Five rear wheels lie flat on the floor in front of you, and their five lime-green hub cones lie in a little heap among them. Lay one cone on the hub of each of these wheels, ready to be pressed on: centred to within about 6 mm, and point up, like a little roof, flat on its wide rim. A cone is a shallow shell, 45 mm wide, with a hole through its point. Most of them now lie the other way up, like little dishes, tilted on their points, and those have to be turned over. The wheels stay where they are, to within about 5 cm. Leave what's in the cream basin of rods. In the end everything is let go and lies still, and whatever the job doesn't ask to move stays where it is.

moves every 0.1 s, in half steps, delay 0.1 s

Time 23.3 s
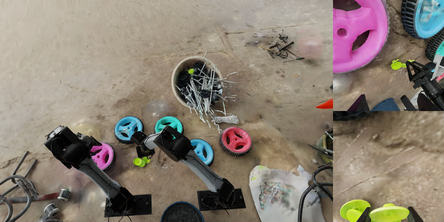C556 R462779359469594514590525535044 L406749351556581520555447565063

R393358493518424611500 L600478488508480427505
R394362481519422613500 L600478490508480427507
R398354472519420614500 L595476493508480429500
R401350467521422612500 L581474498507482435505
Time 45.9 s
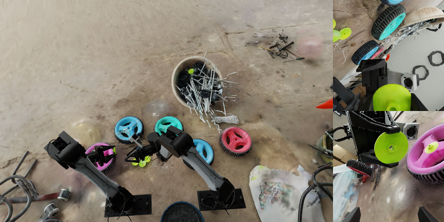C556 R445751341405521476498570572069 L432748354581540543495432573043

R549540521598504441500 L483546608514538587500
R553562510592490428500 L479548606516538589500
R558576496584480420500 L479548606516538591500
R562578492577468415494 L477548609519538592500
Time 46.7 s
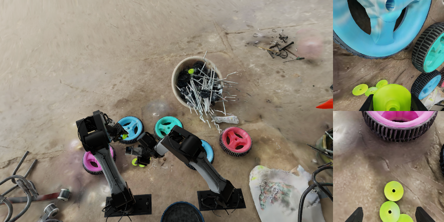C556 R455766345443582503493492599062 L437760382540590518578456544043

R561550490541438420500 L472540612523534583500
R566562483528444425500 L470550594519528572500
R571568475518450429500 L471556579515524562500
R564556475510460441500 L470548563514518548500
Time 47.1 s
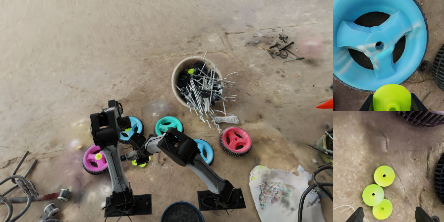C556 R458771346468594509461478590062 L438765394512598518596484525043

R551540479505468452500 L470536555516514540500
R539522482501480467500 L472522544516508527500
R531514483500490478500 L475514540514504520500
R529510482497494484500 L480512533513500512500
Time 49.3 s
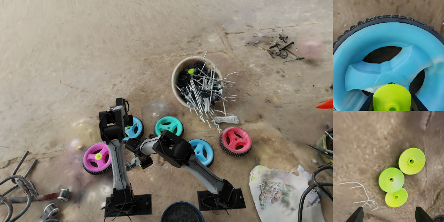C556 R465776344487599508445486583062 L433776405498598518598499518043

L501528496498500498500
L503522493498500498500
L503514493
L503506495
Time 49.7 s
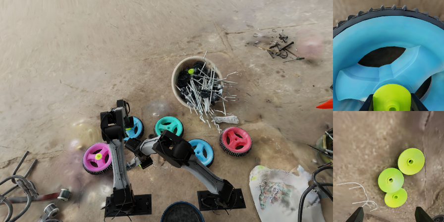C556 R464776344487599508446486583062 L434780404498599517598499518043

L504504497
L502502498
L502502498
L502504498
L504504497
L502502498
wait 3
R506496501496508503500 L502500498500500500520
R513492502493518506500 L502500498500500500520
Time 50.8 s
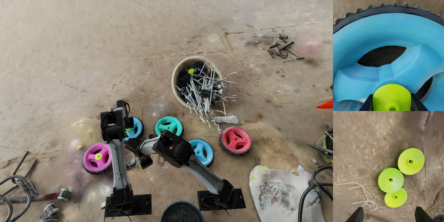C556 R465776344487599508446486583062 L434780404498599517598499518049

R529478504486534513500 L502500498500500500513
R539460510482546520500
R549432521480560531500 L503478493
R541408532479570539500 L503456487
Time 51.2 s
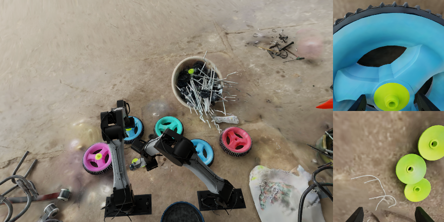C556 R477778341489599501464495593062 L434780404498599516598499518062

R540398535481574545500 L516428458498514502500
R539402533479576545500 L528398437497528505500
R548408527476576544500 L542390414497556507500
R550412525476574544500 L552396404500578510500
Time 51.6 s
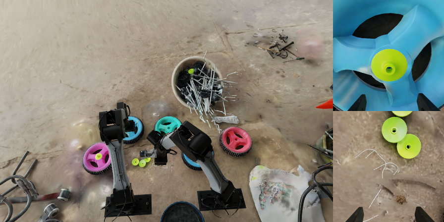C556 R490767345474597498504503600062 L437773392499599511600500508062

R552412526476574544500 L557426388498596511500
R553410528478574543500 L556452383496604511500
R549412529478572541500 L553472387498610511506
R546416527480568541500 L551482390500612510506
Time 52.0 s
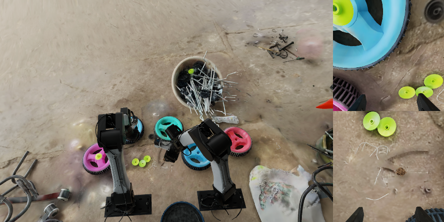C556 R504758347460592500542518589062 L448766369500600504592501462065

R537424523481560537500 L549492398502608508505
R535432520482554534500 L547502409501602506500
R522440518488544529500 L537516431503588505500
R515448515489538527500 L530528447505574503500
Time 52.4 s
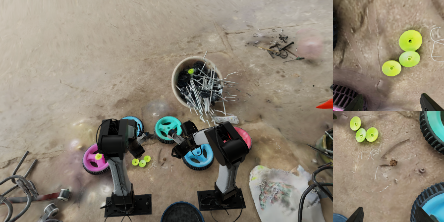C556 R513751350450586505565533569062 L456768350500600499562499422069

R505456513495528524500 L518528476507556503500
R497462513496522521500 L509526494508540500500
R491466514501514516500 L504518507506526501500
R487466517505506513500 L502510502504516499500
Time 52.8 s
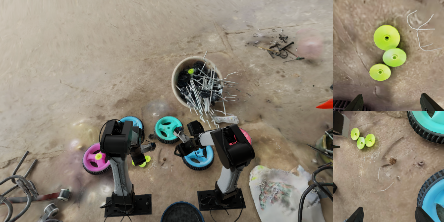C556 R516749349446584507572541557062 L458772347499600501543501410069

R487468517509502513500 L502502498502508500500
R487468517508500511500 L503500495
R489468517510500510500 L502500491
R489470517510500510500 L502500489
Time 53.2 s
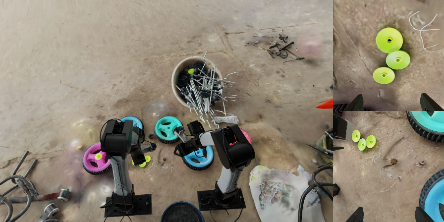C556 R515748350445583507572542555062 L458773348499600503541503409069

R491474514508500509500 L502500489
R494486509505500505500 L503498495
R496496503
hold
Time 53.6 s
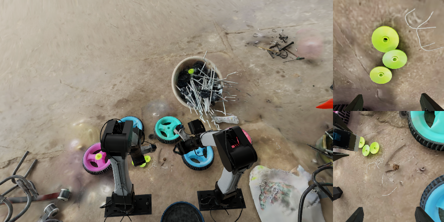C556 R514745351442581510570543557062 L459773346499600502540502408069

hold
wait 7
L506512509504500501500
L511528516506500501500
L517552515506500501500
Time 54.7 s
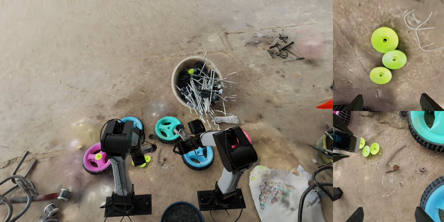C556 R514745352442581510570543557062 L460773347499600504538503408069

L518574509
L514580507
L507574515506496499500
L502560522508496500500
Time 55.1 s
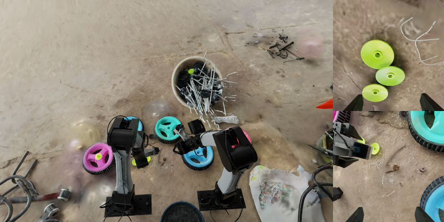C556 R514745352442581510570543557062 L462784346499600501538502407069

L500554518508496500500
L497544507502496500500
L497538495498498500500
L496526493
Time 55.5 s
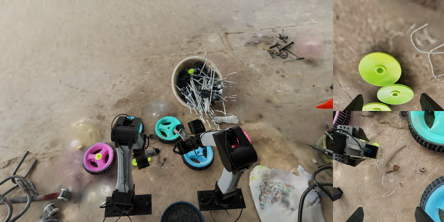C556 R514745352442581510570543557062 L462790347500600503538503408069

L497520495
L497516496
L497516496
L497516495
L497516495
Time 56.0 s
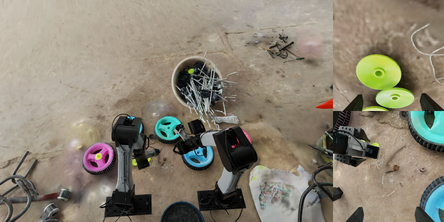C556 R514745352442581510570543557062 L462790347500600503538503408069

L497512495
L500508498
hold
hold
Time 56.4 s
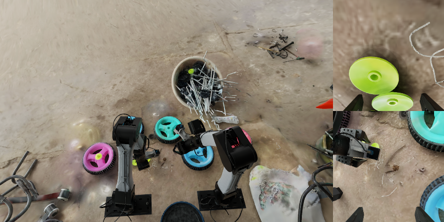C556 R514745352442581511570543557062 L462792346499600502538502408069

hold
hold
hold
L500500498500498500468
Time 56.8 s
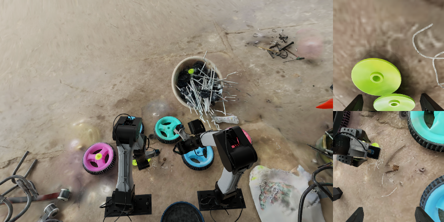C556 R514745352442581511570543557062 L462792347499600503538503408069

L500500498498498500468
L500500498500500500483
hold
hold
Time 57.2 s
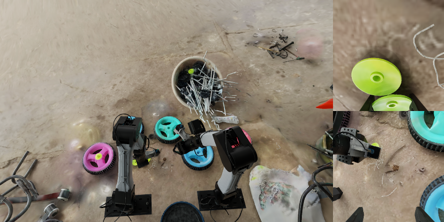C556 R514745352442581511570543557062 L462792347499600503539503408042

hold
L499500496498500500506
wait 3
R497498505496508511500 L500482500
R492496512494518520500 L500464502
R479492525484534540500 L508422517501500484500
R466490535477544556500 L516384540506498468500
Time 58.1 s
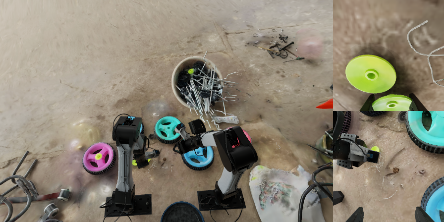C556 R514744354438577514572548551062 L462790345500600500539500408042

R450486553463546571500 L529360561508496437500
R441482561455546581500 L537358564505494415500
R431472571448538588506 L549366559504498397500
R423458581447530590506 L561370549502500389500
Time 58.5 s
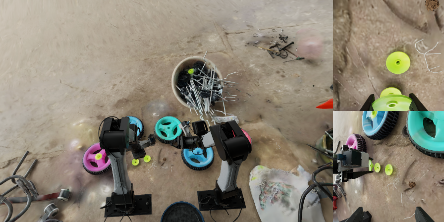C556 R508746361421558519561577519063 L463770358530595508545493411042

R418448586443516589508 L573368546505502385500
R417442582440504588505 L576364552506502380500
R423444565440492575505 L575374548505502385500
R428452545441482563500 L570378545502500389500
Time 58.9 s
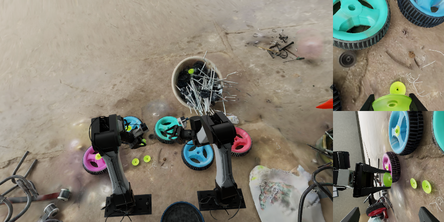C556 R497742376405527516525596487072 L470754369573568511537475410042

R439460521448476547500 L565384540503496404500
R442470504454472536500 L557390539503494414500
R454482487462474524500 L545408532502494430500
R465494480469476517500 L536428527503494444500
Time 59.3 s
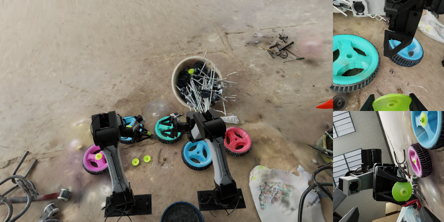C556 R488737382400509503507594467073 L477743376593535512525464410042

R480502482480484510500 L528446515502494461500
R489508484489488506500 L520458508501494473500
R493512485495492503500 L510468508503496483500
R494514489498494502500 L506474507502496487500
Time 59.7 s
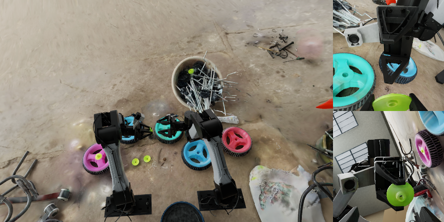C556 R486735380400504498505591459073 L479739377596523513522461411042

R494516491 L505478505502496489500
R494518491 L505478505502496489500
R496516491 L505482503500498492500
R497508495 L502486502
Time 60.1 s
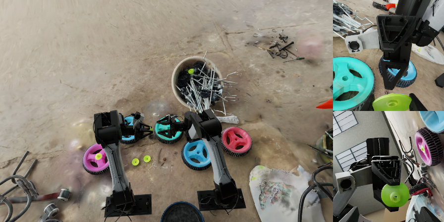C556 R486737379400504496505591458073 L480737378597520515522461411042

L502492500
L500494502
L500498502
L498498502
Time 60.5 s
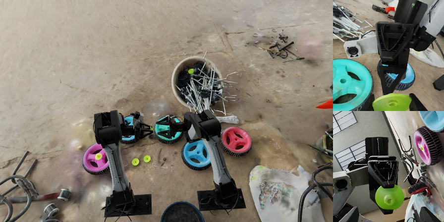C556 R486737379400503495505591459073 L480736377597518515521459411042

hold
hold
hold
hold
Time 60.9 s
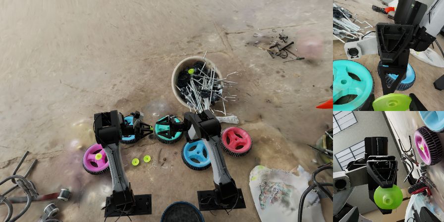C556 R486737379400503495505591459073 L480736378597518515521460411042

hold
R486498501500504500500
R469494500500508500500
R458494496500508500500
R454494495500506498500
R466494495498504498500
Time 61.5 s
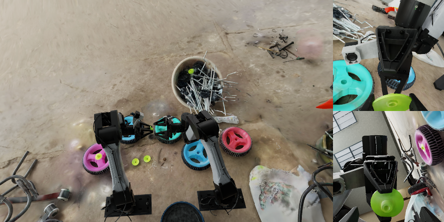C556 R480737377400504495506591460073 L480736378597518515521460411042

R476492495498500500500
R488492502
R493492507
R497494507
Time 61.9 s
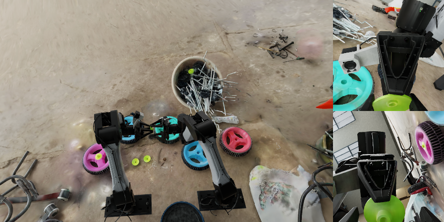C556 R477736376400504493506591459073 L480736378597518515521460411042

R499496506
R499496506
R499496504
R499496504
R499496504
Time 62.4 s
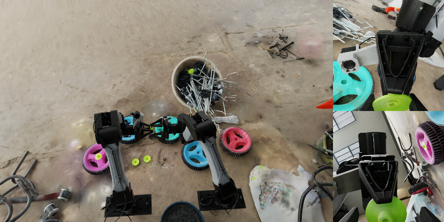C556 R477736376400504494506591459073 L480736378597518515521460411042

R498496502
R500496502
R500496500
hold
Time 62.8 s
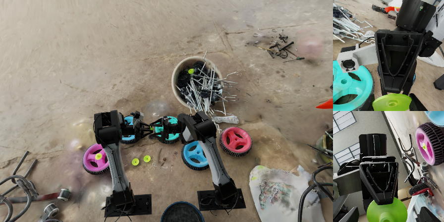C556 R477736376400504495506591458073 L480736378597518515521460411042

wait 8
R500498500502500500464
R500498500502500500464
R500498500500500500481
hold
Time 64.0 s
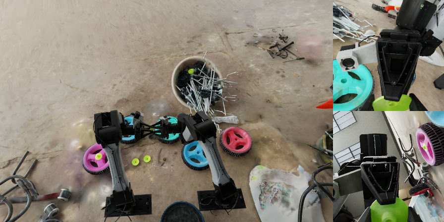C556 R477736376400504495505591459042 L480736377597519514521460411042

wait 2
R500498500500500500506
hold
L500498502502500498529
L500498502502500498529
L500500500500500498517
